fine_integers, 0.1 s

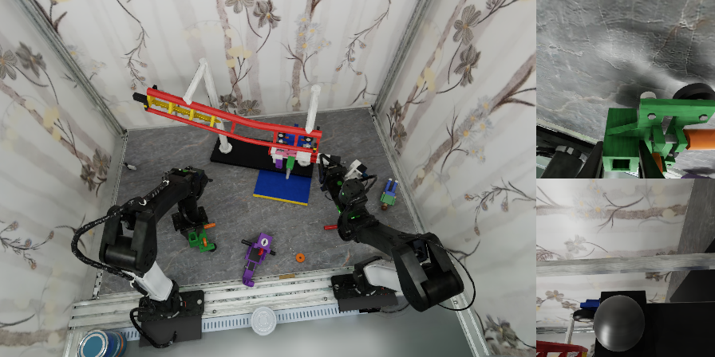R 359 -215 213, 98 20 -1, -2 3 -100, 19. L 206 235 67, -32 11 -94, 27 -94 -21, 29. Camera -129 -4 961, 50 -3 -86, -10 -99 -2
35903,-21470,21251,-12880,10816,-10286,1942,20563,23502,6673,-29066,-4563,4590,2886

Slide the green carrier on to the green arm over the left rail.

35896,-21472,21230,-12892,10814,-10275,395,20596,23767,8298,-29120,-4675,4219,1540
